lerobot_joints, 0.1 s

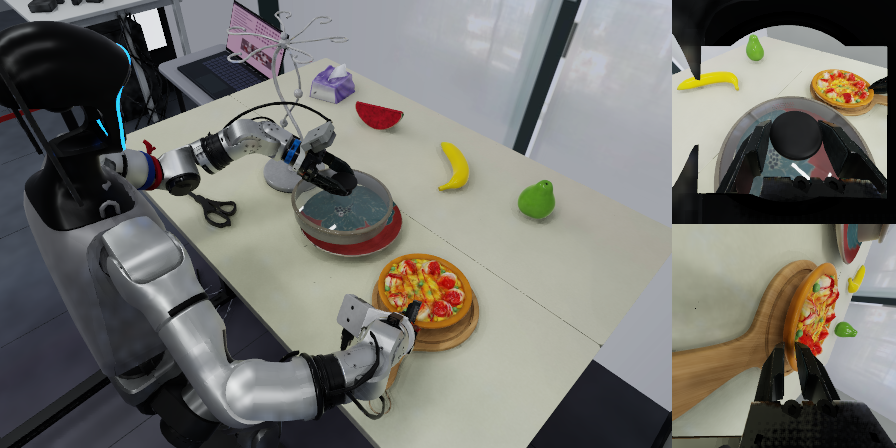R joints -6 -61 -7 24 -34 -42 29, 292 -316 37, 72 23 -66, 63 19 75, 12. L joints -63 14 -18 22 -12 46 -39, 405 -57 117, 47 -77 -43, -85 -53 2, 55. Camera -75 -530 666, 49 51 -70, 72 -69 0
{"right_j1.pos": -6.2, "right_j2.pos": -60.7, "right_j3.pos": -6.7, "right_j4.pos": 23.9, "right_j5.pos": -33.6, "right_j6.pos": -41.6, "right_j7.pos": 29.1, "right_grip.pos": 14, "left_j1.pos": -62.8, "left_j2.pos": 14.3, "left_j3.pos": -17.8, "left_j4.pos": 21.9, "left_j5.pos": -11.9, "left_j6.pos": 45.9, "left_j7.pos": -38.6, "left_grip.pos": 67}

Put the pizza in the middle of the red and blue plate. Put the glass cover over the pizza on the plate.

{"right_j1.pos": -14.7, "right_j2.pos": -63.1, "right_j3.pos": -4.0, "right_j4.pos": 31.3, "right_j5.pos": -32.7, "right_j6.pos": -51.5, "right_j7.pos": 28.0, "right_grip.pos": 0, "left_j1.pos": -64.4, "left_j2.pos": 19.4, "left_j3.pos": -15.1, "left_j4.pos": 11.2, "left_j5.pos": -15.2, "left_j6.pos": 52.9, "left_j7.pos": -42.7, "left_grip.pos": 17}
